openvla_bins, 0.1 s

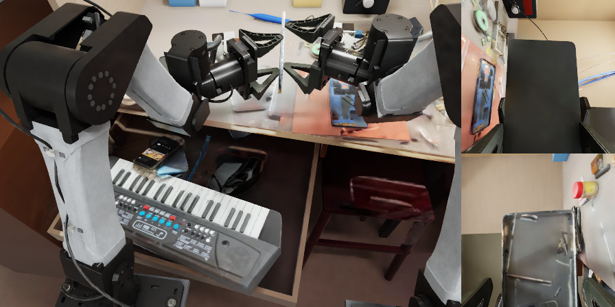R 117 -209 639, -81 -42 41, 8 60 79, 91. L 87 -190 629, 87 -42 25, -6 -60 -80, 75. Camera 560, -8 -58 -81

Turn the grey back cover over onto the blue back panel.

126 128 128 128 128 128 255 128 128 128 128 128 128 178
